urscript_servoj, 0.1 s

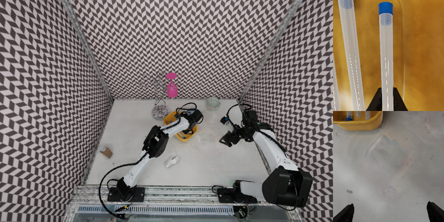R joints -6 75 61 -57 -21 -45, 284 -274 159, 32 32 -89, 67 -74 -2, 92. L joints -46 143 123 -51 -19 -86, 426 -58 32, 44 0 -90, 62 -73 30, 14. Camera -116 67 894, 63 2 -78, 1 -100 -1
servoj([-0.1090, 1.3172, 1.0649, -0.9972, -0.3615, -0.7848]) # right
rq_move(4) # right
servoj([-0.8047, 2.4900, 2.1508, -0.8958, -0.3340, -1.5043]) # left
rq_move(217) # left

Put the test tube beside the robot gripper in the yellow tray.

rq_move(1) # right
servoj([-0.7956, 2.5099, 2.1383, -0.8537, -0.3369, -1.5121]) # left
rq_move(176) # left
